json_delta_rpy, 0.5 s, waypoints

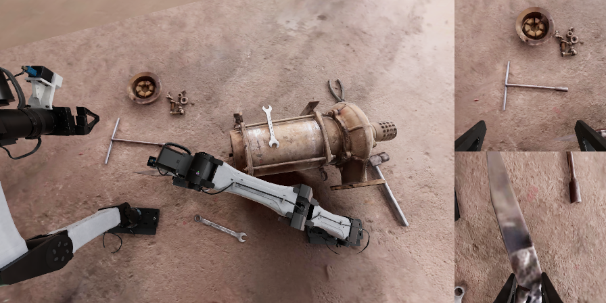R 170 181 124, 8 44 -90, 98 -18 0, 28. L 277 427 313, 48 0 -88, 0 -100 0, 95. Camera 82 3 774, 25 3 -97, 5 -100 -2

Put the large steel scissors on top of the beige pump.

{"right": {"position": {"x": -6.0, "y": -14.8, "z": 91.6}, "rotation": {"roll": 7.5, "pitch": -1.8, "yaw": -8.2}, "grip": 0.00}, "left": {"position": {"x": -0.1, "y": -0.1, "z": 0.0}}}
